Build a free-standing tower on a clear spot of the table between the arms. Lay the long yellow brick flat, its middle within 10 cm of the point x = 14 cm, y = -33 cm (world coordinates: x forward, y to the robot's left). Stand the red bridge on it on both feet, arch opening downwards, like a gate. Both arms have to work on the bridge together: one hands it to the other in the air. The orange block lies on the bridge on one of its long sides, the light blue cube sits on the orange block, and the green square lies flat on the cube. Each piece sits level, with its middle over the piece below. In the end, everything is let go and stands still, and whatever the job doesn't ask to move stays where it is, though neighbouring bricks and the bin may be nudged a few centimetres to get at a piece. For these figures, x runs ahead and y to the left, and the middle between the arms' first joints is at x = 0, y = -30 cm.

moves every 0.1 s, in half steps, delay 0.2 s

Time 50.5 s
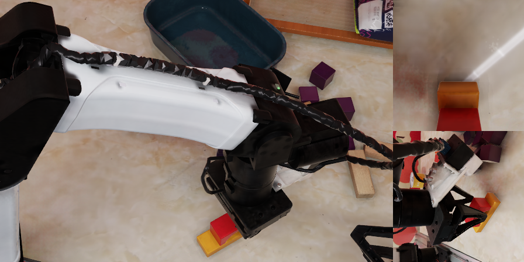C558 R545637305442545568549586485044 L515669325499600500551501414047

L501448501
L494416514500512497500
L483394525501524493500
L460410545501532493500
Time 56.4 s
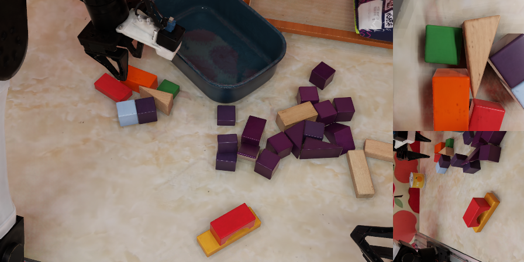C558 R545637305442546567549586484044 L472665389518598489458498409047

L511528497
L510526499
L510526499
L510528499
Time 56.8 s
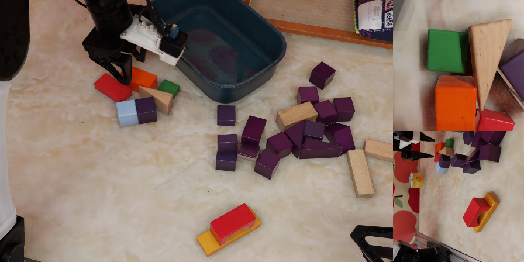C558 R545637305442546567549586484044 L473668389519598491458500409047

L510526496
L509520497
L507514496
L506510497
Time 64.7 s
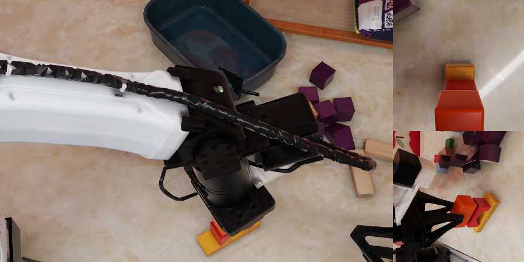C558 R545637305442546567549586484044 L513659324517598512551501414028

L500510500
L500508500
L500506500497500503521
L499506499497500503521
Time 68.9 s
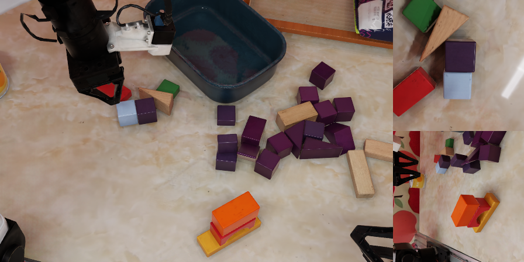C558 R545637305442546567549586484044 L468655371517598504522500402048

L507492501
L504492501
L504494501
L503494503
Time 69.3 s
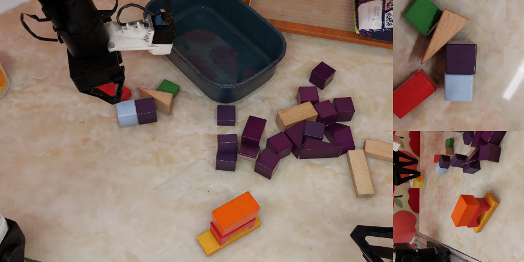C558 R545637305442546567549586484044 L469655371518598504521500402048

L501494501
L500494503
L500494503
L500494503
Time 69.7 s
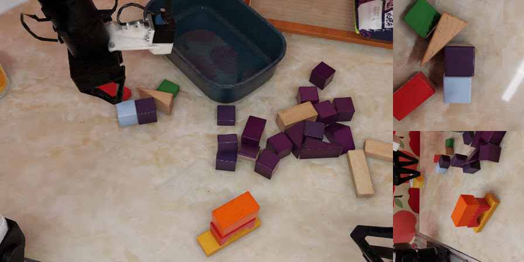C558 R545637305442546567549586484044 L469655371519598504521500402048

hold
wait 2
L503518500
L506536500
L508556500
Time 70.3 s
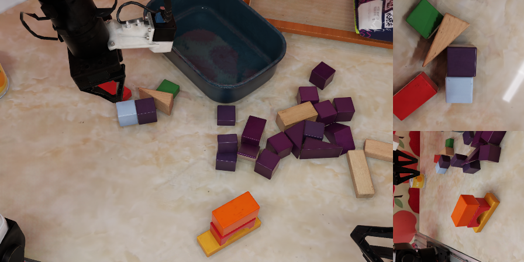C558 R545637305442546567549586484044 L469654372520598505521500402048

L510566496
L510564499
L510554499
L510550496
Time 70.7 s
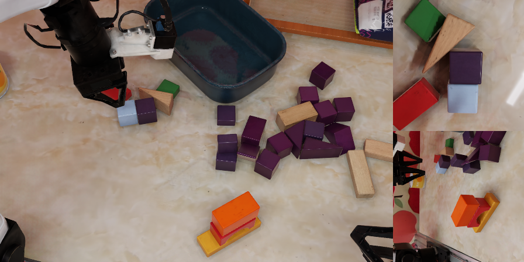C558 R545637305442546567549586484044 L470660373520598507521502402048

L509548494494500503500
L507548493493500504500
L506548492491500503500
L503544489491500503500
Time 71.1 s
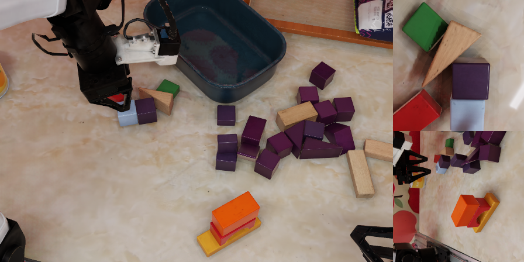C558 R545637305442546567549586484044 L471664374521597508521503402048

L504544487491498503500
L504544487491498503500
L504542484491498503500
L502538484491500503500
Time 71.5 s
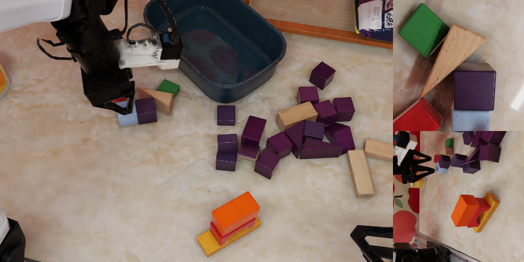C558 R545637305442546567549586484044 L471667375521597508521503402048

L502532484491500503500
L502528484491500503500
L500528483490500504500
L500528483490500504500
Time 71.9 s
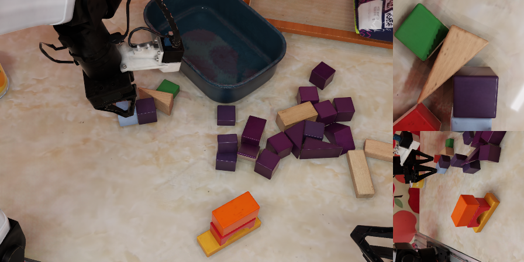C558 R545637305442546567549586484044 L472668375521597508521504402048

L500528483490500504500
L499524484493498504500
L499514490
L499506496499498501469
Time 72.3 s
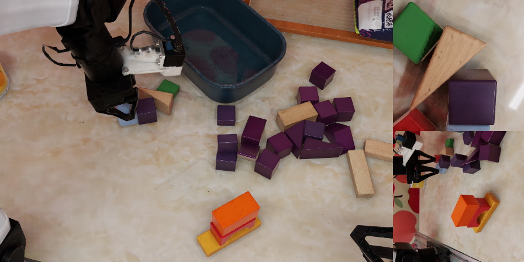C558 R545637305442546567549586484044 L472671373520598505520501402048

L499500501500500500469
L499500501500500500482
L499500501500500500489
L499500501500500500489
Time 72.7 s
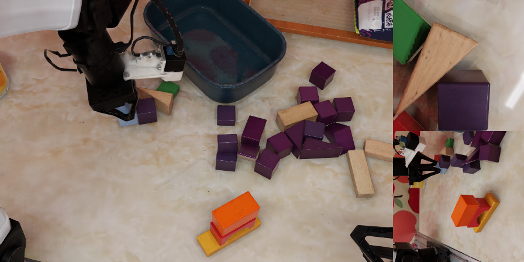C558 R545637305442546567549586484044 L472671372520598504521500402028

L499500501500500500489
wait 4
L500474500
L500448500
L504404496500496500490
L509368492503490500490
L523376466503486500490
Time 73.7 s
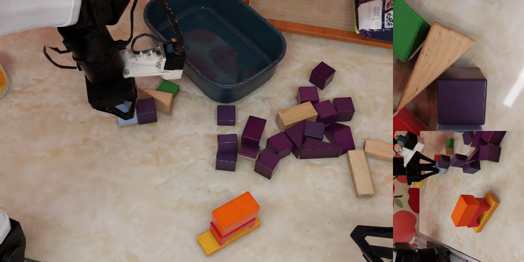C558 R545637305442546567549586484044 L472667373519598503521499402028

L534402441501486501490
L540436421496484504490
L540458421496482504490
L542464428499478501490
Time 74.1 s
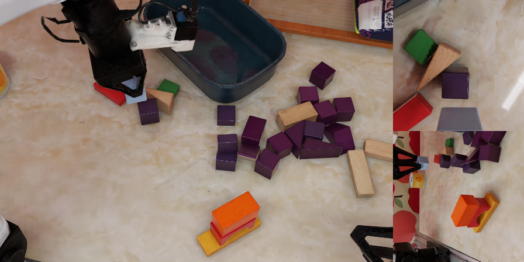C558 R545637305442546567549586484044 L479652367520598506524501403028

L543466430503478500490
L524476451501480501490
L524480451501478501490
L529482449501478501490
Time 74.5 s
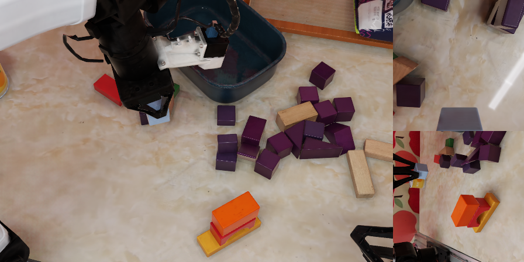C558 R545637305442546567549586484044 L488648356520598505528499404028

L540480438504478501490
L529480452504482499490
L526480458504480499490
L530478456506478500490
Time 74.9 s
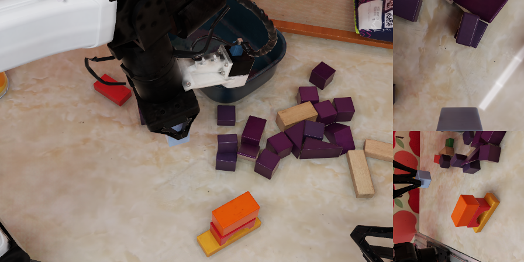C558 R545637305442546567549586484044 L496647346518598505532499405028

L541476442506480500490
L533474456506482497490
L534476466507478496490
L538480465507476496490
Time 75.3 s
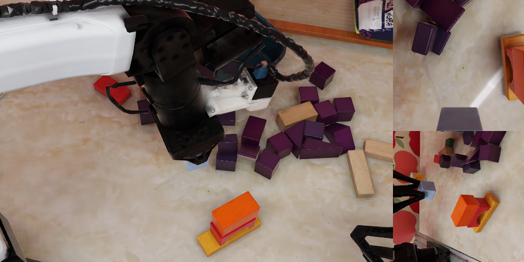C558 R545637305442546567549586484044 L502646336517598505536498407028

L547482457507480499490
L541486465506484497490
L530496479506482497490
L523502486506482497490
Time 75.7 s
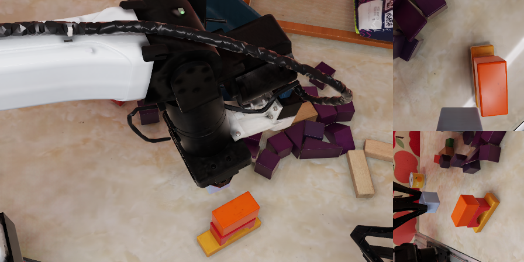C558 R545637305442546567549586484044 L508646328517598507542499409028

L523506489506484497490
L523508489506488497490
L518504493507488496490
L514502497507490496490
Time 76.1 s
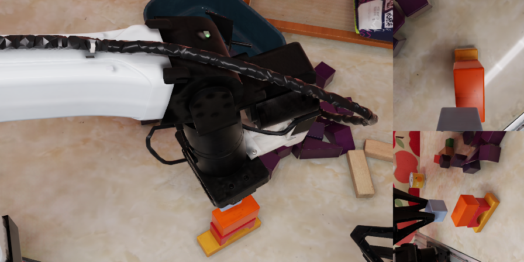C558 R545637305442546567549586484044 L511648325515599507547499412028

L510504501507492499490
L506512506507494499490
L503516506506494500490
L504516504507496499490
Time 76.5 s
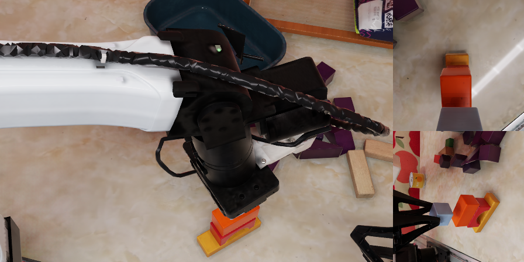C558 R545637305442546567549586484044 L513649323516598508550499413028

L504508504507496499490
L503502506506496497490
L501498507506496497490
L500498508507498499490
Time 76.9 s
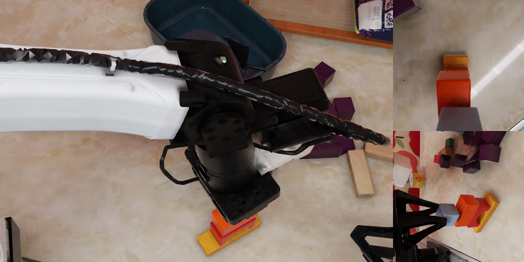C558 R545637305442546567549586484044 L513651323516598508550499414028

L500498508507498499490
L499498507506498500490
L499498507
L499496504
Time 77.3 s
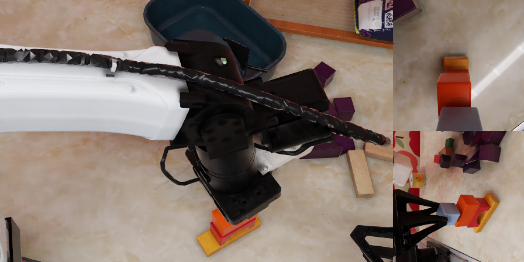C558 R545637305442546567549586484044 L513651324516598509551500414028

hold
hold
hold
hold
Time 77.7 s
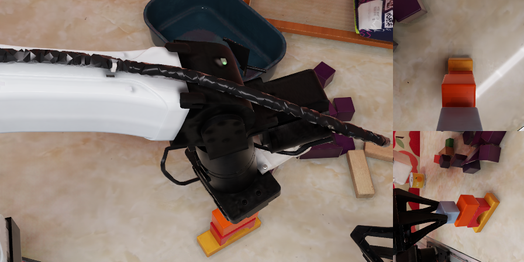C558 R545637305442546567549586484044 L513651324515598511551502414028

L500504500
L501512501
L500512500
L501508501
L504502501
hold
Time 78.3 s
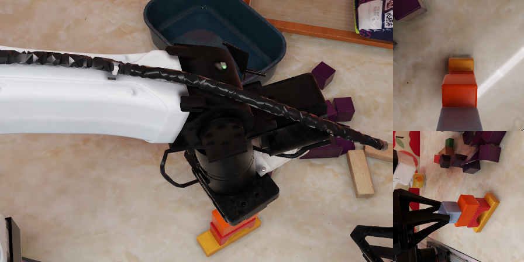C558 R545637305442546567549586484044 L513653324515598511551502414029

hold
hold
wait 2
L500502500499500499521
L500502500500500500521
